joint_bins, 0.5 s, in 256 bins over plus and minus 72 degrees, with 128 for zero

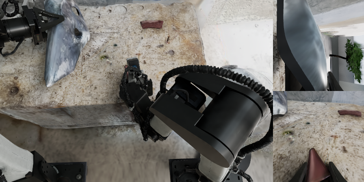R joints 47 112 23 59 32 17, 320 -18 12, 89 17 -42, 19 -98 -1, 38. L joints 17 112 72 -19 70 -23, 440 195 138, 43 -85 -29, -1 -33 95, 26. Camera 40 -20 617, 34 -2 -94, -3 -100 1

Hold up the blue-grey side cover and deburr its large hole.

128 128 128 128 128 128 0 128 128 127 131 128 127 68
